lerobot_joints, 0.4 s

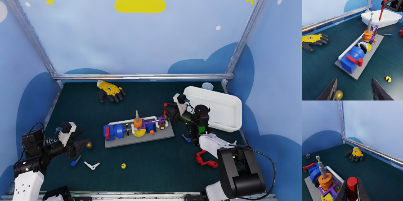R joints 8 86 37 45 -44 -1, 381 -133 222, 61 79 -5, 79 -61 -4, 13. L joints 17 42 32 -32 55 36, 234 236 196, 65 -65 -39, -71 -71 0, 55. Camera -125 -58 883, 64 -1 -77, -1 -100 0
{"right_j1.pos": 8.5, "right_j2.pos": 85.5, "right_j3.pos": 36.8, "right_j4.pos": 44.8, "right_j5.pos": -44.3, "right_j6.pos": -0.8, "right_grip.pos": 14, "left_j1.pos": 17.2, "left_j2.pos": 42.2, "left_j3.pos": 32.3, "left_j4.pos": -31.9, "left_j5.pos": 54.9, "left_j6.pos": 35.7, "left_grip.pos": 57}

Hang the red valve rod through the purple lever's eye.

{"right_j1.pos": 8.7, "right_j2.pos": 89.3, "right_j3.pos": 34.9, "right_j4.pos": 52.8, "right_j5.pos": -45.2, "right_j6.pos": -0.4, "right_grip.pos": 0, "left_j1.pos": 17.2, "left_j2.pos": 42.2, "left_j3.pos": 32.3, "left_j4.pos": -31.9, "left_j5.pos": 54.9, "left_j6.pos": 35.7, "left_grip.pos": 57}
